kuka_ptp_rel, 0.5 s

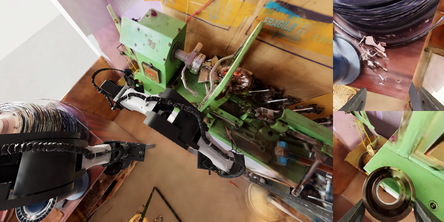R joints 64 140 105 -27 39 48, 337 223 124, 72 6 -69, 10 -100 2, 68. L joints 102 76 31 -31 3 28, -40 455 118, 0 24 -97, 96 -27 -6, 74. Camera 57 -2 666, 28 8 -96, 10 -99 -5

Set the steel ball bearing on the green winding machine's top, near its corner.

R: PTP_REL {A1 -1.11, A2 2.36, A3 2.08, A4 1.02, A5 -0.61, A6 -1.21}
R: GRIP(57.2)
L: GRIP(72.9)
